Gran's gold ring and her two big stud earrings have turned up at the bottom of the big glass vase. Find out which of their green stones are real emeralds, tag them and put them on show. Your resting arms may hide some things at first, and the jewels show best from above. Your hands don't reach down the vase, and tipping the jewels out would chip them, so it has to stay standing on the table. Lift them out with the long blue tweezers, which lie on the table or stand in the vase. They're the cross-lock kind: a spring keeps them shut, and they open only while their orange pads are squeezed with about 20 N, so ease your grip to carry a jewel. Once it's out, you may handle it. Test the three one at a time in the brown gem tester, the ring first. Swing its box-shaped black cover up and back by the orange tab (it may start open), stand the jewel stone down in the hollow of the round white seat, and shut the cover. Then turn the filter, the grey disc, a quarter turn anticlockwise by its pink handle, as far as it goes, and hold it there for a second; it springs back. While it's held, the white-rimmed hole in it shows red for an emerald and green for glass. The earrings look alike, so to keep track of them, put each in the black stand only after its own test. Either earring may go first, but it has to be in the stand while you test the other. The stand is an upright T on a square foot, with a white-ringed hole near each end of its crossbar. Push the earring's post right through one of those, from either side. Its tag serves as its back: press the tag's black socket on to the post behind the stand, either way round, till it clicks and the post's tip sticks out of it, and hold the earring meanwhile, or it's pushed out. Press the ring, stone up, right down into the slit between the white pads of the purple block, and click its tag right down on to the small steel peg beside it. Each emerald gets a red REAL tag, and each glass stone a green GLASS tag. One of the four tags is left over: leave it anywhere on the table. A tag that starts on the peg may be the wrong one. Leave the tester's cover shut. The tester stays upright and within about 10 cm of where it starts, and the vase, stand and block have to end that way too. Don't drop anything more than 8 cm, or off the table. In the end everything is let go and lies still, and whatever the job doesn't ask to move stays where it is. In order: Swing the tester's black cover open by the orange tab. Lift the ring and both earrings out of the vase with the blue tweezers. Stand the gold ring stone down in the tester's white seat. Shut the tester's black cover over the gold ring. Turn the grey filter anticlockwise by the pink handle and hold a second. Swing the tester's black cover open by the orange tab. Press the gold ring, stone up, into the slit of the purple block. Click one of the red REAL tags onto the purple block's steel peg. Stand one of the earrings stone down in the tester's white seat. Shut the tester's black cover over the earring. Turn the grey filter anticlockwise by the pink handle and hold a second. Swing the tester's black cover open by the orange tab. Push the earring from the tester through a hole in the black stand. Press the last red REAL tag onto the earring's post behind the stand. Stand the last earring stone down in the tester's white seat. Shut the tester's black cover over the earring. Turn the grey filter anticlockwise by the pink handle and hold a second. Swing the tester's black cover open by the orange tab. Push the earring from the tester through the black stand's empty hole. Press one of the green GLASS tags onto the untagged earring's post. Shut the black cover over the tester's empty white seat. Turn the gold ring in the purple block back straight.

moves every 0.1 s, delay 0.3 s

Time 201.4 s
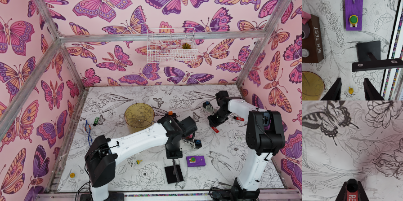C551 R580715374490599511587503550015 L515687322515599503504503400036

R480487467505492500500 L482495501502501495500
R480488466505492501500 L488492502503501495500
R481488466504493501500 L493490502503501495500
R481489465504493501500 L497489502503500495500
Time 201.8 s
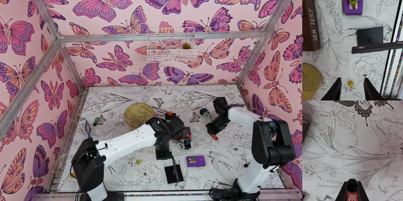C551 R575713363490599512583502556015 L507689322514599502504502400036

R480489465504494501500 L498489502502500496500
R480491462503494501500 L500488502502500496500
R481491462502495500500 L500488502502500496500
R483492463501495500500 L500488501502500496500
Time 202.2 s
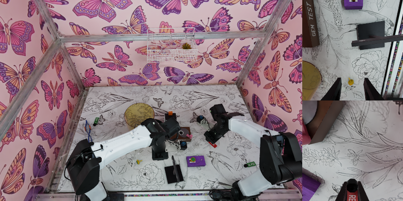C551 R568710348488598513577501564015 L504690322515599503503502400036

R487493465500496499500 L500488501502499496500
R493495474 L500489501502499496500
R495496478500499499500 L500493501
R496497481 L500497501
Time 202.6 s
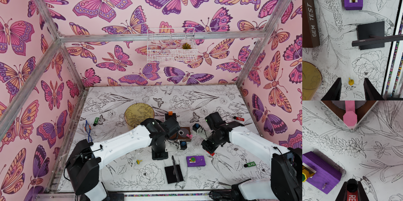C551 R562708338486598513572501569015 L504689322516599503503503400036

R496497482501499499500
R497497485
R499497488
R500498490501500498500
